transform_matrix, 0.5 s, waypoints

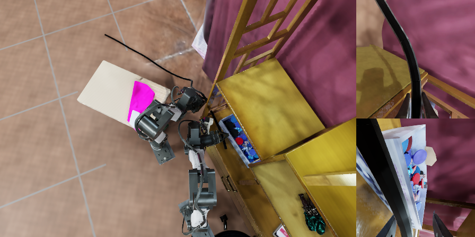R 318 90 462, 95 -20 -24, 23 -10 97, 45. L 334 316 424, 83 5 -55, 53 22 82, 13. Camera 6 -12 1526, 13 26 -96, 90 -44 0
right matrix: 0.221 0.228 0.948 0.318 0.974 -0.100 -0.203 0.090 0.048 0.969 -0.244 0.462; gripper: 0.045
left matrix: -0.158 0.528 0.835 0.334 0.975 0.216 0.048 0.316 -0.155 0.821 -0.549 0.424; gripper: 0.013

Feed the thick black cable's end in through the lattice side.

right matrix: 0.215 0.260 0.941 0.318 0.977 -0.064 -0.205 0.081 0.007 0.963 -0.268 0.451; gripper: 0.000
left matrix: -0.156 0.528 0.834 0.334 0.975 0.217 0.045 0.316 -0.157 0.821 -0.549 0.424; gripper: 0.000
